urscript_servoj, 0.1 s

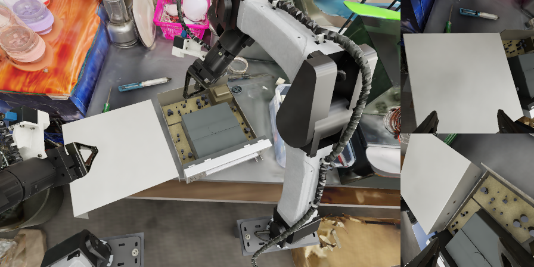R joints 14 123 114 -84 -36 -36, 370 -34 159, -17 56 -81, 71 -50 -49, 70. L joints 23 44 43 -58 28 6, 205 231 170, 60 -25 -76, 5 -94 35, 72. Camera 32 13 585, 43 -11 -89, -12 -99 6
servoj([0.2473, 2.1393, 1.9982, -1.4621, -0.6241, -0.6207]) # right
rq_move(63) # right
servoj([0.4090, 0.7658, 0.7461, -1.0177, 0.4925, 0.1058]) # left
rq_move(59) # left

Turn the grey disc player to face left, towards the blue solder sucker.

servoj([0.2204, 2.1877, 2.0720, -1.4232, -0.4656, -0.8117]) # right
rq_move(75) # right
servoj([0.2254, 0.8132, 0.8186, -1.0619, 0.2501, -0.1677]) # left
rq_move(62) # left
